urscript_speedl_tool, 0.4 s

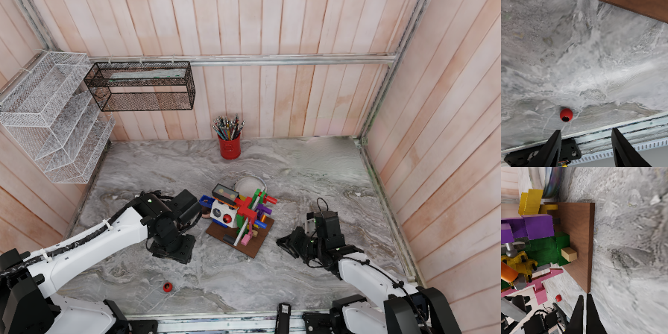R 91 799 347, -71 59 39, 52 81 -27, 1. L -203 742 281, 5 100 -1, 97 -5 -25, 48. Camera 858, 0 77 63, 100 1 0

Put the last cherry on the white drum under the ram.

speedl(in_tool([0.000, 0.000, 0.000, 0.00, 0.00, 0.00]), a=5) # right
rq_move(251) # right
speedl(in_tool([-0.019, -0.053, 0.071, 0.02, -0.28, -0.14]), a=5) # left
rq_move(140) # left
